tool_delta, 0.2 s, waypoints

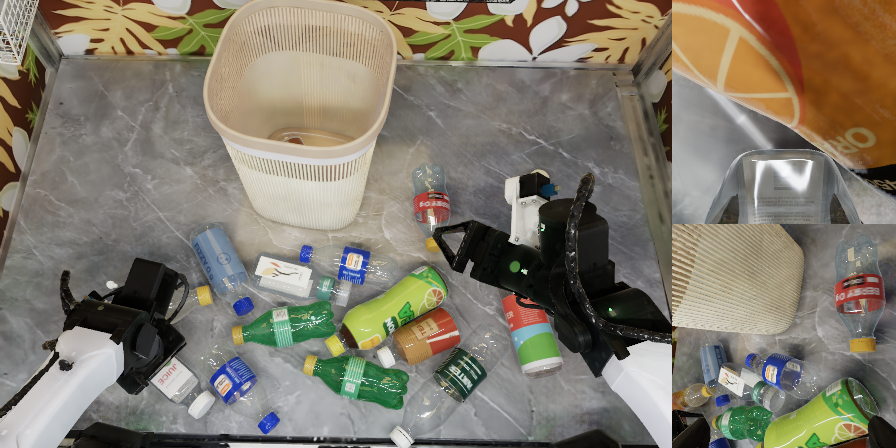R 175 720 303, -52 63 58, 77 63 1, 85. L -274 888 183, -14 99 8, 65 3 76, 52. Camera 912, 1 91 42, 100 -1 0

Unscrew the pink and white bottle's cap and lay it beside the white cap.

R484438481537512520501 L499491464503497508459
